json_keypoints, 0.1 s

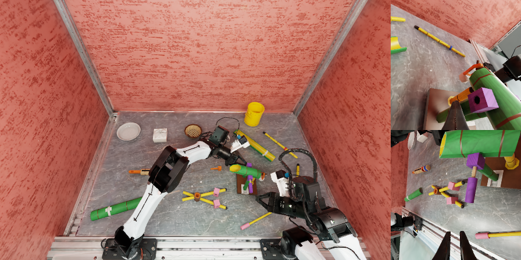R 139 -185 164, 43 61 -66, 8 -76 -65, 9. L 323 -176 95, -39 -87 -30, -82 18 54, 0. Camera -116 61 883, 63 -1 -77, 0 -100 1
{"right": {"points": [87.5, -258.1, 243.8, 138.2, -173.7, 173.7, 140.5, -196.0, 154.6]}, "left": {"points": [369.9, -71.7, 131.1, 315.0, -174.4, 100.5, 331.4, -178.0, 89.6]}}

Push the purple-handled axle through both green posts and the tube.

{"right": {"points": [80.5, -256.3, 225.5, 143.2, -178.1, 157.8, 144.8, -200.2, 139.9]}, "left": {"points": [369.8, -71.7, 131.2, 315.0, -174.4, 100.5, 331.4, -177.9, 89.6]}}
